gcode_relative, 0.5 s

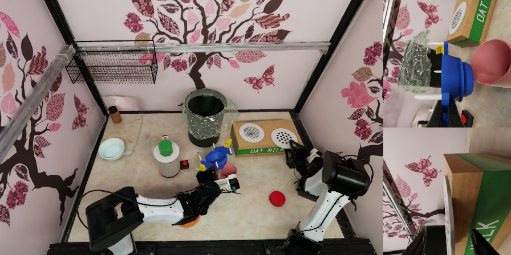R 418 -405 105, 98 16 -8, -9 0 -100, 54. L 272 -27 169, 91 -35 -23, -34 -28 -90, 8. Camera -132 62 905, 65 0 -76, -2 -100 -1

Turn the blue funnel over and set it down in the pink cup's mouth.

T1 G91 G1 X0.0 Y0.0 Z0.0 A0.0 B0.0 C0.0 S53.8
T2 G91 G1 X-27.4 Y-47.2 Z0.5 A12.5 B-8.2 C5.6 S0.0
